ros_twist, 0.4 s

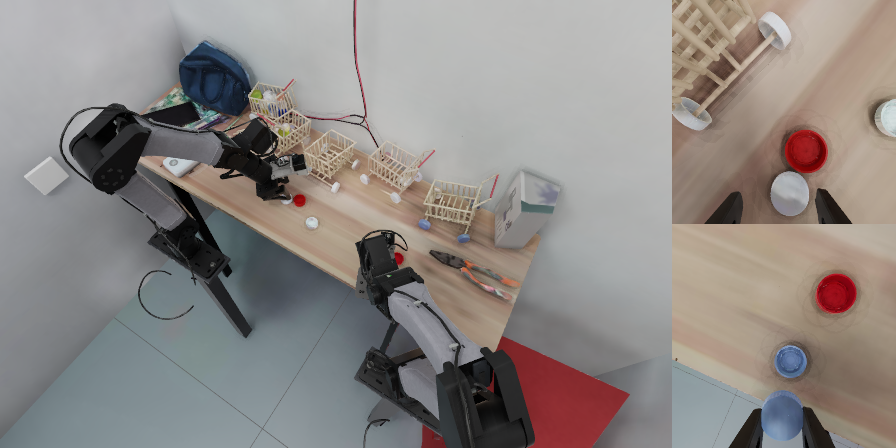R 162 -149 56, 38 20 -90, 40 -92 -3, 28. L 276 197 46, 39 -36 -85, -76 -64 -8, 52. Camera -186 -247 907, 44 27 -86, 53 -85 0

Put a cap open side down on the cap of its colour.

right_twist: {linear: {x: -0.002, y: 0.000, z: -0.001}, angular: {x: 0.02, y: 0.01, z: 0.00}}
right_gripper: {position: 0.018}
left_twist: {linear: {x: 0.000, y: 0.002, z: 0.001}, angular: {x: 0.00, y: 0.00, z: 0.01}}
left_gripper: {position: 0.051}
